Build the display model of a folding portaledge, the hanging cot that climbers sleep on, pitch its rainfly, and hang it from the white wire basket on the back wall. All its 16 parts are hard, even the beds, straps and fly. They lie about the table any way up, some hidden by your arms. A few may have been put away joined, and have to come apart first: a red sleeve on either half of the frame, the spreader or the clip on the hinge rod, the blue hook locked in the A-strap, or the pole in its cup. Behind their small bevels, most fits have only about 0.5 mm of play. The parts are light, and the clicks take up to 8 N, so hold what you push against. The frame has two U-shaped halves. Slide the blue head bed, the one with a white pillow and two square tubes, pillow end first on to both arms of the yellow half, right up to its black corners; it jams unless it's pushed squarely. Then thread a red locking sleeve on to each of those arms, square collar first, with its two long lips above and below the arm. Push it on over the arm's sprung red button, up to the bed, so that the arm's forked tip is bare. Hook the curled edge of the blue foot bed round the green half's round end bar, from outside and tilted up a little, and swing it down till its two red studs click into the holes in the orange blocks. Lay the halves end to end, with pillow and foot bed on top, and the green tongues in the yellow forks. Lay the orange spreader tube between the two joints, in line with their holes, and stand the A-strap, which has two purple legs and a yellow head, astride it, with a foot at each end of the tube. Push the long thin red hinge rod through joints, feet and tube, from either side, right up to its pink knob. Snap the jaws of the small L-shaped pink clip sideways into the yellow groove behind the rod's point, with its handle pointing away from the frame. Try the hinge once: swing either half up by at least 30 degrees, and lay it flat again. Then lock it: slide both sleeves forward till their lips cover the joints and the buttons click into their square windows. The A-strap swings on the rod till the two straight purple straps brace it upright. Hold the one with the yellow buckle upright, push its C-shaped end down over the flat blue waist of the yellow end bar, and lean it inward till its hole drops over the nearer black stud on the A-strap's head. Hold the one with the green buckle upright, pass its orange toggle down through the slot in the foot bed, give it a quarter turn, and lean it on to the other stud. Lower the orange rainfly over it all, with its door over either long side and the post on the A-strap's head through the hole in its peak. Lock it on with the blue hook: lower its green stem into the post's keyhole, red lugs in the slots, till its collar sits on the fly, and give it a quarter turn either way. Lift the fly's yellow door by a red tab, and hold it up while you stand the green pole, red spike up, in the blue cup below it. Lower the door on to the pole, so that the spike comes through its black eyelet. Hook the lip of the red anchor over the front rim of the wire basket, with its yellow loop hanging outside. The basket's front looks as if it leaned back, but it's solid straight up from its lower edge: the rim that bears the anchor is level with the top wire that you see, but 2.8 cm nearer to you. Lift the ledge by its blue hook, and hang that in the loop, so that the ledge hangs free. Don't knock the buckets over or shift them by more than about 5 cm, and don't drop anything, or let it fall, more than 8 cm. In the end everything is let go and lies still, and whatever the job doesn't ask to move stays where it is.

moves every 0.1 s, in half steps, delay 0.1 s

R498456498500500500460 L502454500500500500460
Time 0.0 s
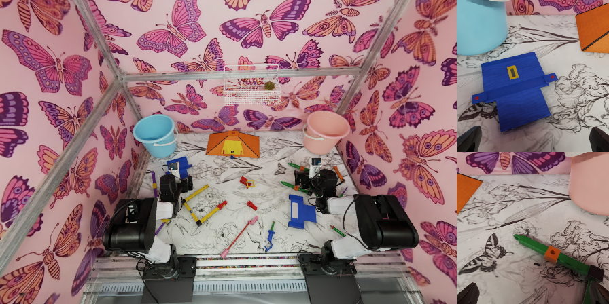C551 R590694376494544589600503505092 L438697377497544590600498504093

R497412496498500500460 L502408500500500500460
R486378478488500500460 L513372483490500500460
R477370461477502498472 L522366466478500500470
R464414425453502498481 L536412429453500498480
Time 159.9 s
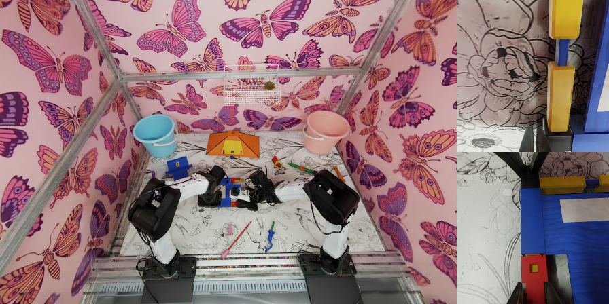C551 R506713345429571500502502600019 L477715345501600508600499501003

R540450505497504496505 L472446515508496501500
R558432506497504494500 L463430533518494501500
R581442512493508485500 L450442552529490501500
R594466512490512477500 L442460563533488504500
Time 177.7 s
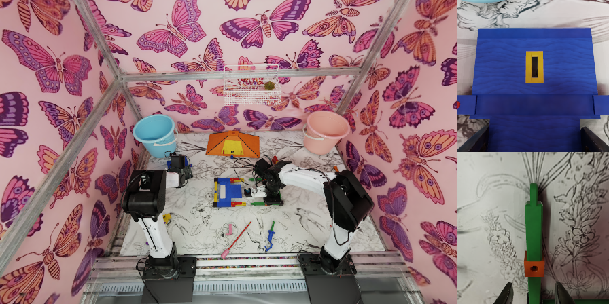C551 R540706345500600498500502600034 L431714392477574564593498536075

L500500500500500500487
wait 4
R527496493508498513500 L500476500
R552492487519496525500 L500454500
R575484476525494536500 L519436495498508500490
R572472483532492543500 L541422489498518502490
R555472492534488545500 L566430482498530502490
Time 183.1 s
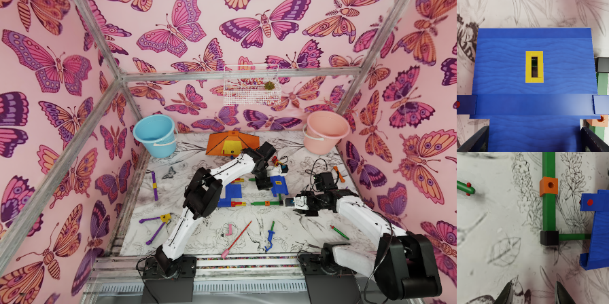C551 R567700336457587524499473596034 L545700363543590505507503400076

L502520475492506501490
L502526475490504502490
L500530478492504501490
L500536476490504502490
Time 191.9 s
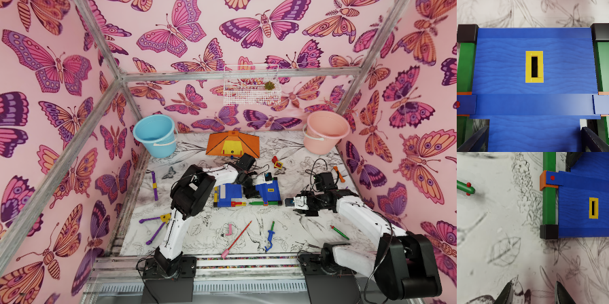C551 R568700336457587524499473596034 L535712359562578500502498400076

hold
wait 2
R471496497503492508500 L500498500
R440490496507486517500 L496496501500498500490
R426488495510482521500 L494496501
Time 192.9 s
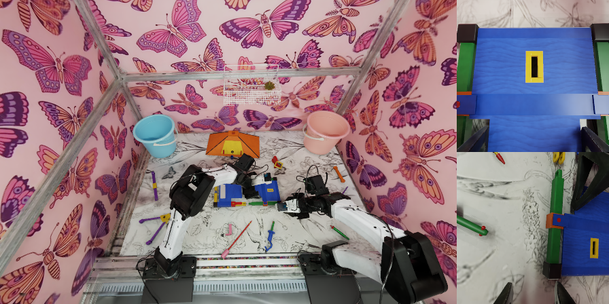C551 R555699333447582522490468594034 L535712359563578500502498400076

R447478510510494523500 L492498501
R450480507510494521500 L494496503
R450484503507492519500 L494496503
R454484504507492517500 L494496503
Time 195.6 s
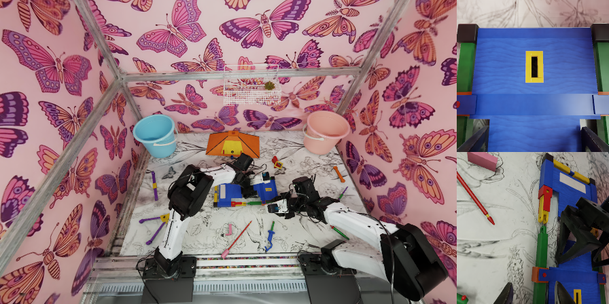C551 R540695334430568523488457590034 L532712360562579501505498400076

L494502491
L496502489
L496502489
L496502489
L496502489
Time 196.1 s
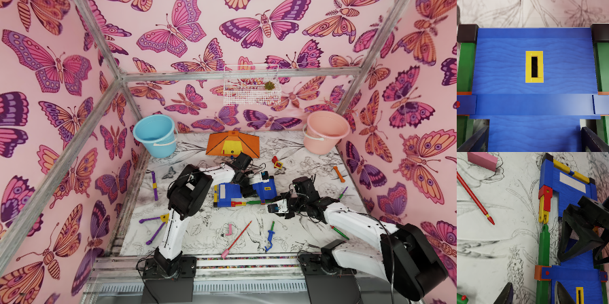C551 R540695334430568523488457590034 L532712360562579502506498400076

L498502490
L501502494
L501502496
L504500497
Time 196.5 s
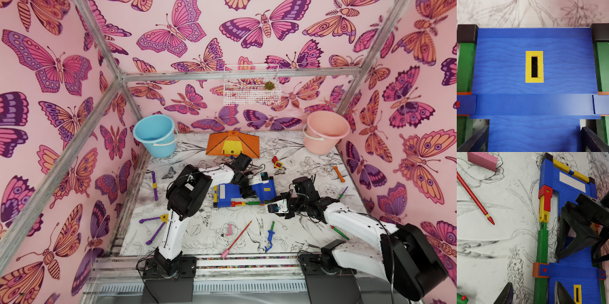C551 R540695334430568523488457590034 L531712360561579502505498400076

L504500497
L504500497
hold
L500500498
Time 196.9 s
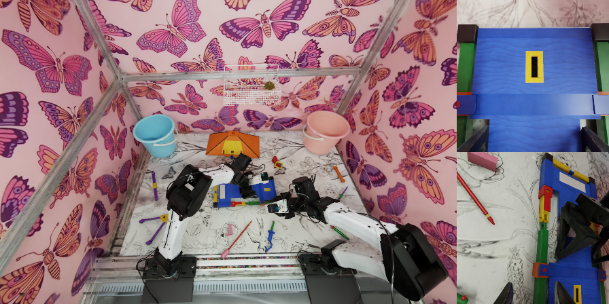C551 R540695334430568523488457590034 L531712359562579502504499400076

L498500498
L494500501498498498490
L491500504
L492500503
L494498503
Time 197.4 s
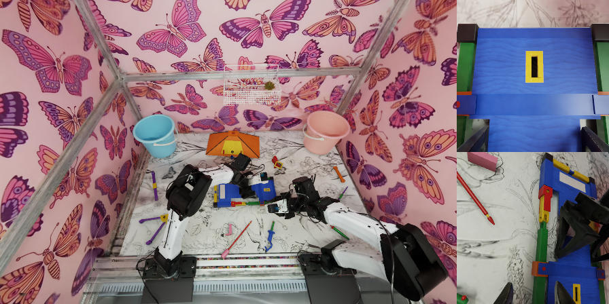C551 R540695334430568523488457590034 L531712359562578501504498400076

L496498503
L496498503
L496498503
L496498503
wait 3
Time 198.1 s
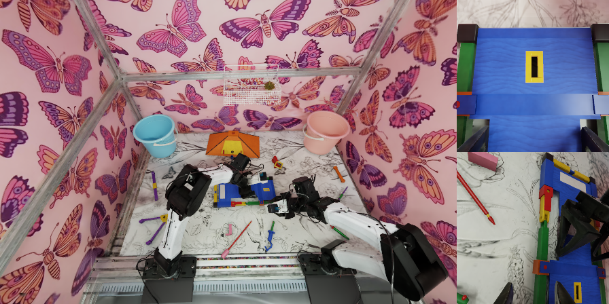C551 R540695333430568523488457590034 L530712360562578501505498400076

hold
L496498503502498500490
L492500503
L494500503
L499500504
L503500504
L503500504
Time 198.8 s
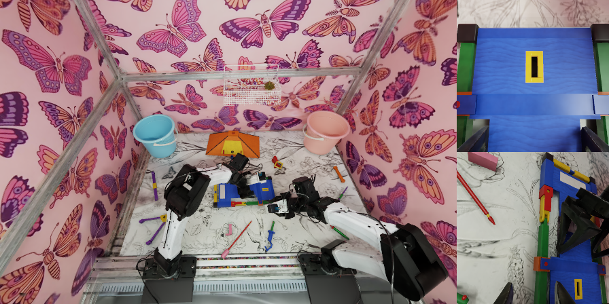C551 R540695333430568523488457590034 L529712360562578502505498400076

L503500504
L503500504
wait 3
L498502502
L494502503
L490502502
L486502502
L488502502
L490500500
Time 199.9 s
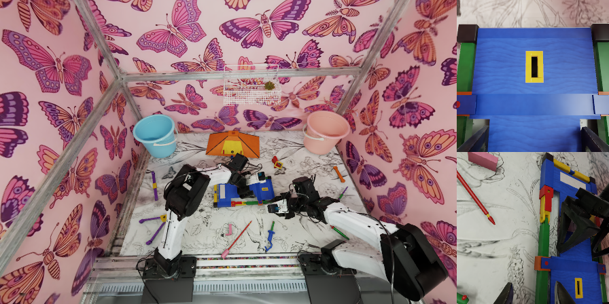C551 R540695333430568523488457590034 L528712360563578502506498400076

L494500499
L495500497
L495500497
L495500497
L496500499
hold
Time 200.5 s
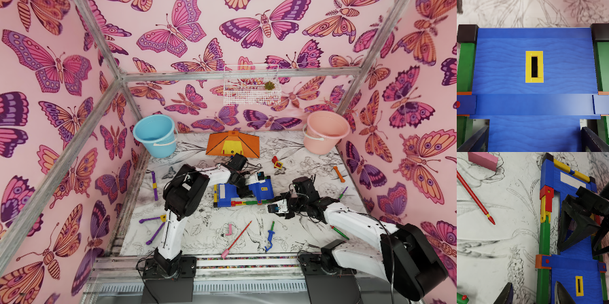C551 R540695333430568523488457590034 L528712360563578503506498400076

hold
L496500501498498500490
L494502503500496498490
L494502503
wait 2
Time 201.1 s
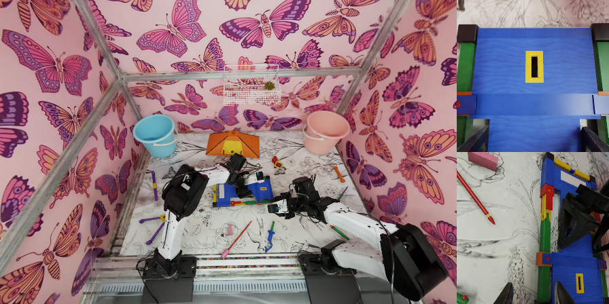C551 R540695333430568523488457590034 L526712361563578503507499400076

hold
hold
R527500513494514499500 L502500502500500500516
R556500527489526498500 L502500502500500500516
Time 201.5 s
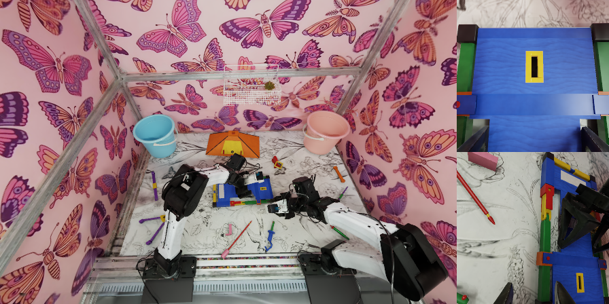C551 R540695334430568523488458590034 L526712361563577503507499400077

R560500528489528498500 L502500502500500500512
R564496529489530498500
R566492529489532498500
R556488527492528499500
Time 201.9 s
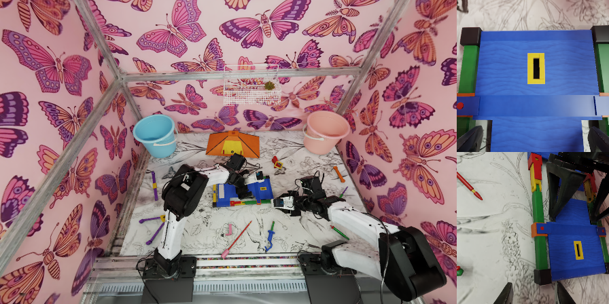C551 R550697338436571529502464593034 L527712361564577504507499400090

R559486534492530499500
R564484537492532499500
R555484535494528499500
R561488536490530500500 L487488496
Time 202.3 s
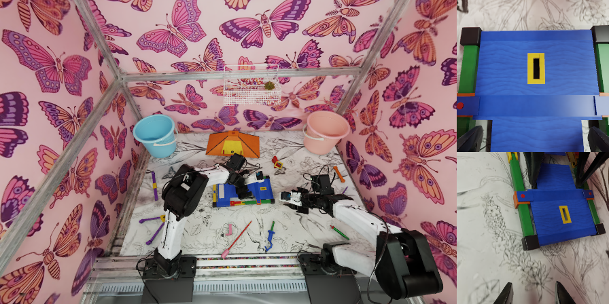C551 R561697342443574535518469593034 L527712361564577504507499400090

R565492535487532498500 L475472496
R559492532490530500500 L473468497
R563490533489532498500 L451466488497498509500
R565492533487532498500 L433476475495496517500
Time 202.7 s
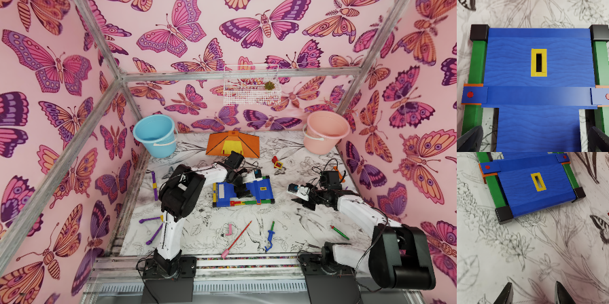C551 R570698347450577540532474591034 L524708362563577505509499400090

R561490534489530498500 L429490468492496522500
R563492533489532498500 L416504462489492530500
R564492531489534498500 L408512462488492535500
R564492531490532500500 L407518460488492537500
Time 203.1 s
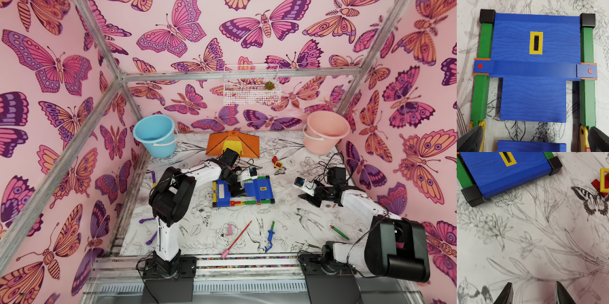C551 R580698351458580542545479586034 L516703359558582505513497401090

R569492534490534500500 L401516459487490539500
R569492536489534498500 L399514457487490539500
R565492533489532498500 L403514458488490537500
R567492535489534498500 L399514455487490539500
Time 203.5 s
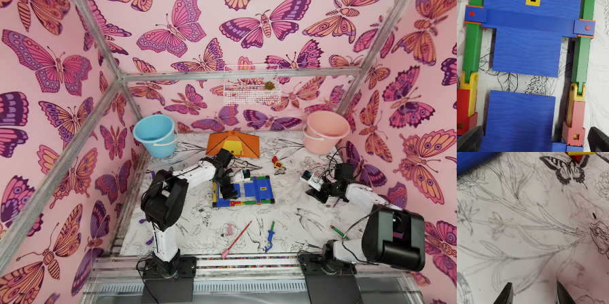C551 R591698356466583544559483579034 L504703356545589504519495402090

R571494534487536498500 L396514454485490541500
R567494533489536498500 L403514456487492539500
R569494532489536498500 L398514453485490541500
R571494532489538498500 L395512450483490542500
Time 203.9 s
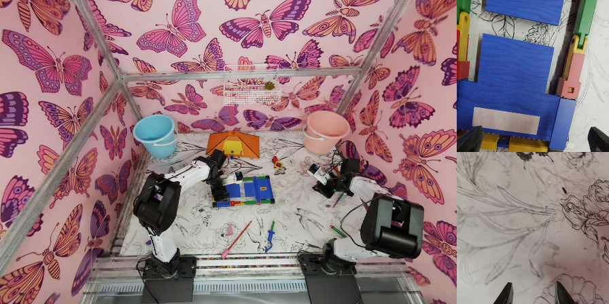C551 R601699361474586544571486569034 L492703352531595502526494404090

R569494532489536498500 L400510451485492539500
R573494534487536498500 L395508450483490542500
R575494531487538498500 L393508448483490542500
R570494528489536498500 L400506451483490540500
